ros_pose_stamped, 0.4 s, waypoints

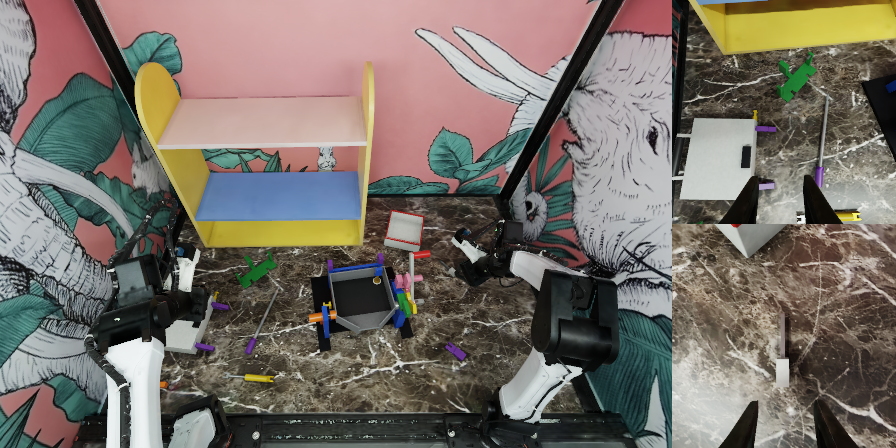R 397 -330 52, 43 25 -87, 51 -86 1, 38. L 238 335 222, 64 -7 -77, -11 -99 1, 31. Camera -112 36 878, 64 0 -77, -1 -100 0
right_pose: {position: {x: 0.3973, y: -0.3301, z: 0.0517}, orientation: {x: -0.931, y: -0.257, z: -0.249, w: 0.065}}
right_gripper: {position: 0.0375}
left_pose: {position: {x: 0.2380, y: 0.3349, z: 0.2217}, orientation: {x: 0.939, y: -0.049, z: 0.340, w: 0.021}}
left_gripper: {position: 0.0305}

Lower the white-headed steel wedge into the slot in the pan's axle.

right_pose: {position: {x: 0.4031, y: -0.3243, z: 0.0406}, orientation: {x: -0.930, y: -0.256, z: -0.254, w: 0.070}}
left_pose: {position: {x: 0.2379, y: 0.3349, z: 0.2215}, orientation: {x: 0.939, y: -0.049, z: 0.339, w: 0.020}}
left_gripper: {position: 0.0303}
